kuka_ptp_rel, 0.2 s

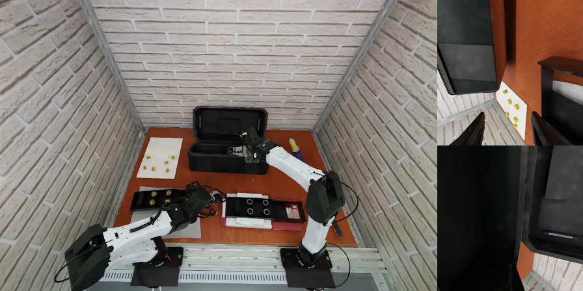R joints 33 107 91 -39 21 -63, 440 -94 169, 63 -1 -77, 77 0 63, 0. L joints -52 61 26 -10 -43 58, 256 163 131, 86 0 -51, -51 2 -86, 50. Camera -118 60 895, 63 0 -78, 1 -100 1

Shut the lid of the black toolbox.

R: PTP_REL {A1 0.43, A2 -0.74, A3 -1.46, A4 0.71, A5 0.37, A6 0.39}
L: PTP_REL {A1 0.00, A2 0.00, A3 0.00, A4 0.13, A5 0.00, A6 0.06}
L: GRIP(50.3)
